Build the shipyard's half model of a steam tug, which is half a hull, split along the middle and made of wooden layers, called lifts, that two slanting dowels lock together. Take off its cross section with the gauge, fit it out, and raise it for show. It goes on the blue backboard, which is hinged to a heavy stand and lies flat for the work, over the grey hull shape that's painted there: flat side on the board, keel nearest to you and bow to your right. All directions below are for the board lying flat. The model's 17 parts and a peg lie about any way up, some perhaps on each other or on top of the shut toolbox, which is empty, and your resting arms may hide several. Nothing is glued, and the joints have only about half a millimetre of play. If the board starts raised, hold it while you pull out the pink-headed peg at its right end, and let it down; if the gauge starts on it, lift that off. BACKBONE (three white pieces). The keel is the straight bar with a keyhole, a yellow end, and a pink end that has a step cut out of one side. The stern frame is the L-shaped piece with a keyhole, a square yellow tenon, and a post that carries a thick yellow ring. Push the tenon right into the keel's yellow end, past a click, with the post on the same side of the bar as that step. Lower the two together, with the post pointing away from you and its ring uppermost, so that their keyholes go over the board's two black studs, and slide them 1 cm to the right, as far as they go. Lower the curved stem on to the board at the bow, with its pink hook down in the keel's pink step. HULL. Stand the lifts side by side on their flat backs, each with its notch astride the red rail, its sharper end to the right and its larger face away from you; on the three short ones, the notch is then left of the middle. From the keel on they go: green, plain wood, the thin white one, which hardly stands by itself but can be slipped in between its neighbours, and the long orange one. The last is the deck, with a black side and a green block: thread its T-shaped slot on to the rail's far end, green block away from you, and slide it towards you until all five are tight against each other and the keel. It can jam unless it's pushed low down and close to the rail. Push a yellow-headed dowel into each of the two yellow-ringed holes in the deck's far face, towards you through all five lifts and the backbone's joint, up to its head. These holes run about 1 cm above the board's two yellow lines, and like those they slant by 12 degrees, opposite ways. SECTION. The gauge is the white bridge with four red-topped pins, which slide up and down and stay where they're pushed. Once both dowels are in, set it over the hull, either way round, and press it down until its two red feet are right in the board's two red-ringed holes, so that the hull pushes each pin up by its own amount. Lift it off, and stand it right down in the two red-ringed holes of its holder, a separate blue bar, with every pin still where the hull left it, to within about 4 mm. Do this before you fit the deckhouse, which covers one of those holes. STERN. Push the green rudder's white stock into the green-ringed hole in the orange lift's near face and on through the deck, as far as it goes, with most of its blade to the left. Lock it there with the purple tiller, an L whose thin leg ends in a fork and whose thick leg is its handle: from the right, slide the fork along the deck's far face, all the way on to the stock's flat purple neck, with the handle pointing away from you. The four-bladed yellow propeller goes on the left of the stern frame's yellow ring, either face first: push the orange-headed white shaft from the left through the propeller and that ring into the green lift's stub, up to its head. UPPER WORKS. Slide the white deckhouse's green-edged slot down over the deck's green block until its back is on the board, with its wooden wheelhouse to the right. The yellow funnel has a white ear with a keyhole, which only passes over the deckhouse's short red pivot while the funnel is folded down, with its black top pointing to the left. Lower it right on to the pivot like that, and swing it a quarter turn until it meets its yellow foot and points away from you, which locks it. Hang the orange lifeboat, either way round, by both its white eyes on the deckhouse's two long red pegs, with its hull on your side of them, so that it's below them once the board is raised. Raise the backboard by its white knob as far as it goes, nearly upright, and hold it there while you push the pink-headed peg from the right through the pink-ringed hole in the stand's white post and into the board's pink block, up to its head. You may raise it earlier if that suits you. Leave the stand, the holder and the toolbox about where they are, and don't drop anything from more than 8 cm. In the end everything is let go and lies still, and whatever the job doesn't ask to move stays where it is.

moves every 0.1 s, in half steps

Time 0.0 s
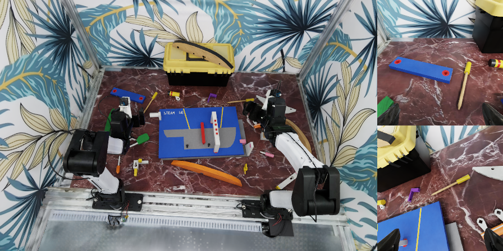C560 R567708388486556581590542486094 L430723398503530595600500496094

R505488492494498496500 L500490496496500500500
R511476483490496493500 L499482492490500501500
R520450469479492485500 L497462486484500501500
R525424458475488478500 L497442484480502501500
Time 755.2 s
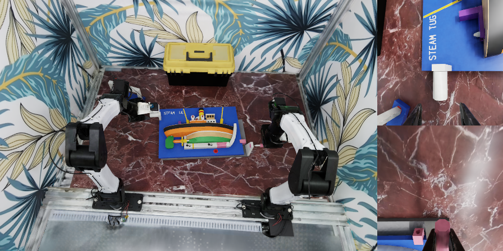C560 R579727351500600501504501400014 L451722389551580532504535406043

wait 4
L508514505
L515526509
L517530511
L519532513
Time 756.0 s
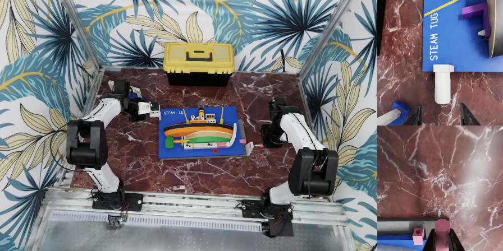C560 R579727351500600501504501400014 L451724391551580532504535406043

L521530509
L518532507
L512530503
L510530499
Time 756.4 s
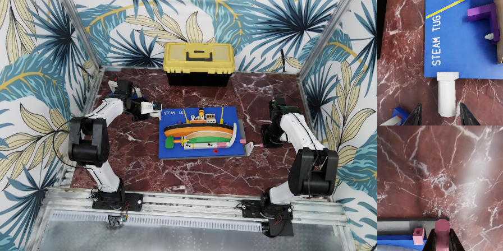C560 R579727351500600501504501400014 L454726393552579533504536407043

L512532497
L514534497
L514536499496496504500
L508530497496496504500
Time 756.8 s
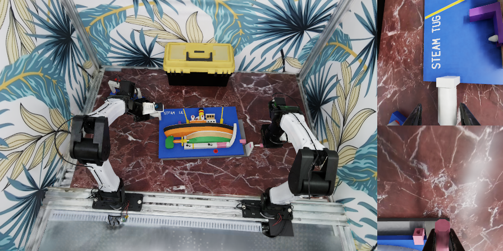C560 R579727351500600501504501400014 L455729394552579533504536407043

L504524496498496504500
L502520494
L501520492
L501518492496496504500
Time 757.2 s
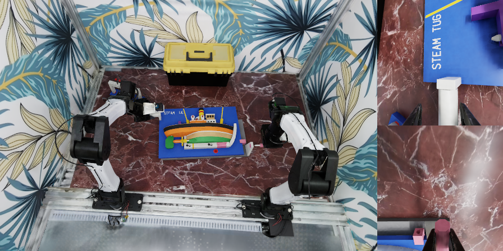C560 R579727351500600501504501400014 L455729394551579533504537407043

L501518492496496504500
L503514492
L502510496
L500504498
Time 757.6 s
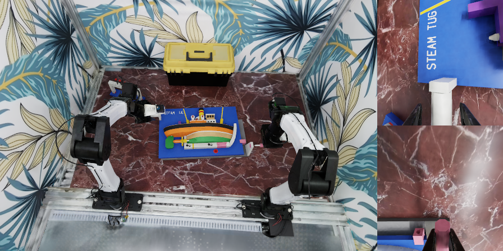C560 R579727351500600501504501400014 L456731393549580533505535407043

hold
hold
L500500500500502500460
L502500500500502498460
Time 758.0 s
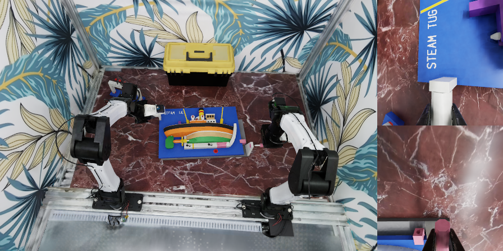C560 R579727351500600501504501400014 L455731393549581533505535407022

L502500500500502498478
L502500500500502498479
L502500498500502498479
L502500500
L502500498
L502500500
L502500498
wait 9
L512472505508504493490
L521446515515506489490
L518434507515506489490
L518420501515506489490
L519398485515506489490
L518376471517506491490
L519356451517506491490
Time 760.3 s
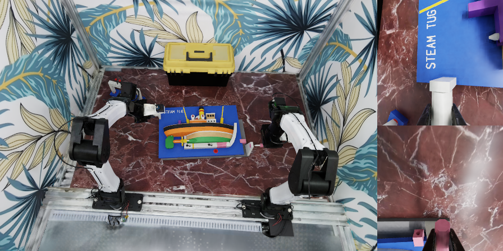C560 R579727351500600501504501400014 L455727392549580535504538408022

L518348437517504491490
L517356423516504493490
L516370411512504493490
L516384401510504493490
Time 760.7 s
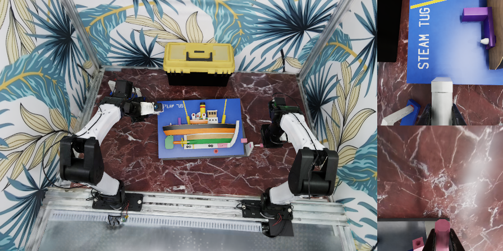C560 R579727351500600501504501400014 L456711385549577541504545411022

L515396395508504495490
L513408389506504496490
L513418385506504496490
L510442407
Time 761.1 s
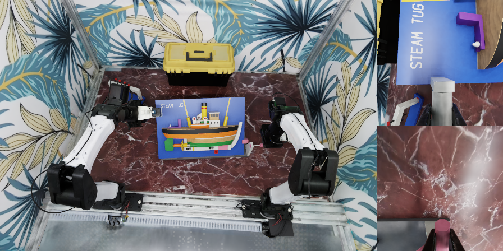C560 R579727351500600501504501400014 L456700374549574546504551414022

L510452407502502496490
L508460405500502498490
L507462397502502500490
L507464393502502500490
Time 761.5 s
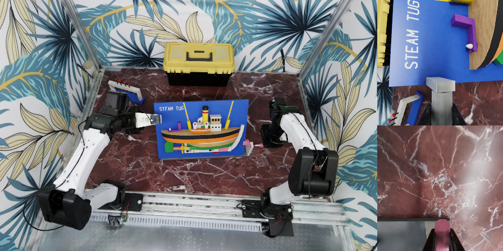C560 R579727351500600501504501400014 L457694363549572549504555416022

L506474401502500500490
L504482412
L504490438
L503494448498500500490
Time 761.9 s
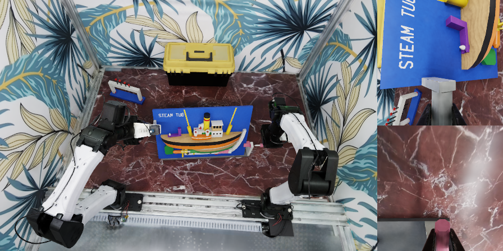C560 R579727351500600501504501400014 L457691353549570551504557418022

L503496454
L502498462
L504500464
L504502466498500500490
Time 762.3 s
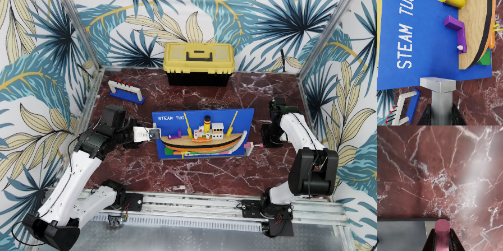C560 R579727351500600501504501400014 L457690350549570552504558419022

L502502470
L502502472
L502500474500500500490
L502500472500500500490
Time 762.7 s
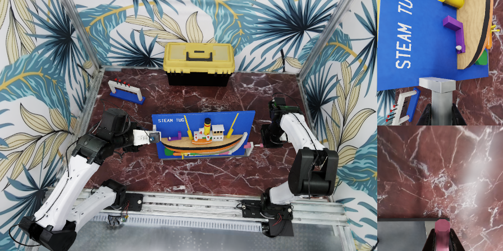C560 R579727351500600501504501400014 L458690347548570553504559419022

L502502470498502500490
L502502476
L503504480
L503506480496502498490
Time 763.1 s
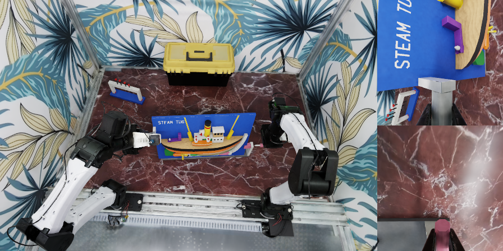C560 R579727351500600501504501400014 L458690345548570553504559419022

L503506480
L503506482
L503506484
L503506484
L503506484
L503506484
L503506484
L503506484
L503506484
L503506484
R498498500 L503506484
R494498498 L503506484
R490498499500500498490 L503506484
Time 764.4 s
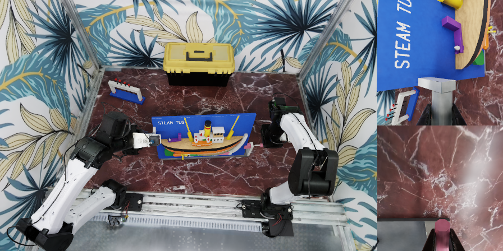C560 R579727351500600501504501400014 L458690345548569553504559419022

R488498499 L503506484
R488498499 L503506484
R492496499 L503506484
R492496499 L503506484
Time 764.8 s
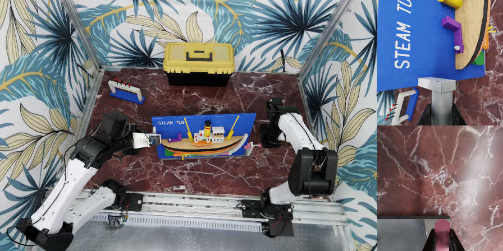C560 R577727351500600501505501400014 L458690345548569553504559419022

R492496499 L503506484
R490498497 L503506484
R490498497 L503506484
R488498497 L503506484
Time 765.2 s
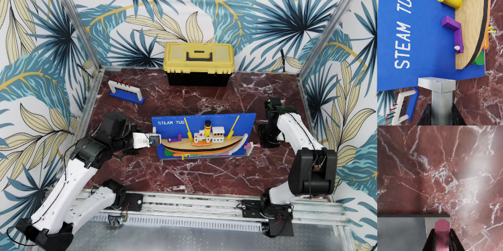C560 R576727351500600501505501400014 L458690345548569553504559419022

R486498497 L503506484
R484498497 L503506484
R484498497 L503506484
R484498497 L503506484
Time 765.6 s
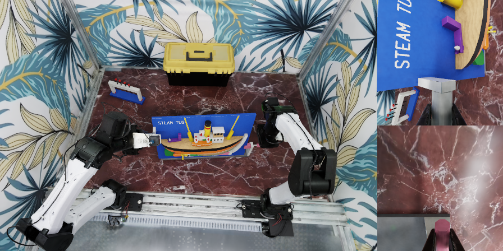C560 R575727351503600501505501400014 L458690345548569553504559419022

R484500497 L503506484
R484500497 L503506484
R484500497 L503506484494502498490
R484500497 L503506484
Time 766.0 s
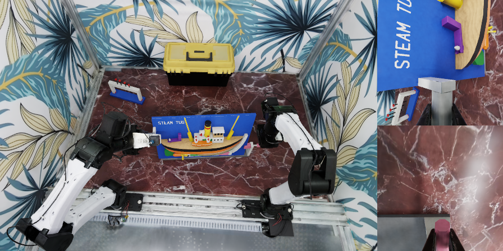C560 R575726351504600501504501400014 L458690345548569553504559419022

R484500497 L503506484
R486500499 L503506484
R490502499 L503506484
R496502498 L503506484
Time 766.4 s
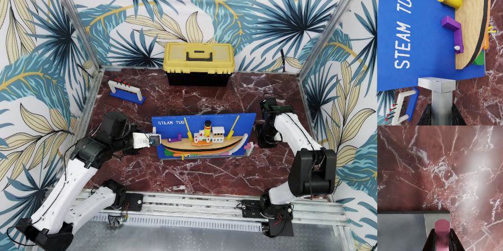C560 R573726351502600501504501400014 L458690345548569553504559419022

L503506484
L503506484
L503506484
L503506484
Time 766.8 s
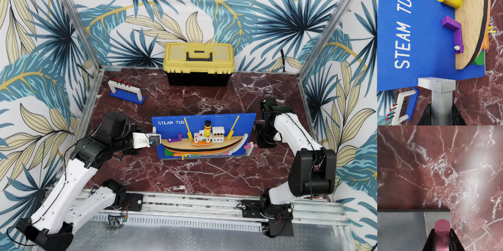C560 R573727351500600501504501400014 L458690345548569553504559419022

R504500500 L503506484
R504500500 L503506484
R504500500 L503506484
R504500500 L503506484
R504500500 L503506484
R504500500 L503506484
R504500500 L503506484
R504500500 L503506484
L503506484
L503506484
R496500500 L503506484
R486500499500498500490 L503506484
R480500499 L503506484
R474500500500500504490 L503506484
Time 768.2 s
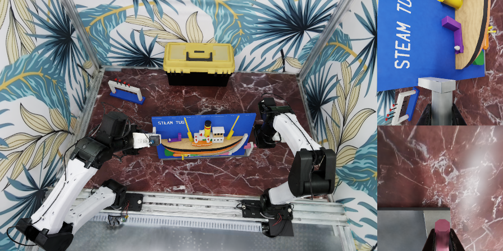C560 R571727351500600501505501400014 L458690345548569553504559419022

R468500498499500510490 L503506484
R466500498499500514490 L503506484
R464500498499500516490 L503506484
R466498498499498516490 L503506484
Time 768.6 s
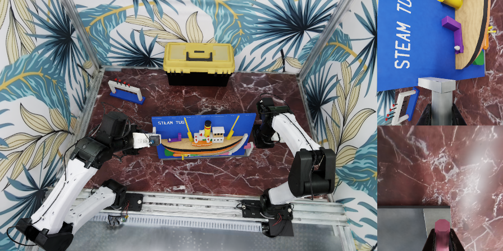C560 R570727351500600501504501400014 L458690345548569553504559419022

R466498500499498516490 L503506484
R466500498499498516490 L503506484
R466498500499498516490 L503506484
R474500500499498512490 L503506484
R480500499499498510490 L503506484
R486500499498500506490 L503506484
R492500501500500504490 L503506484
R498500500500500500490 L503506484
R500500500500502498490 L503506484
L503506484
L503506484
L503506484
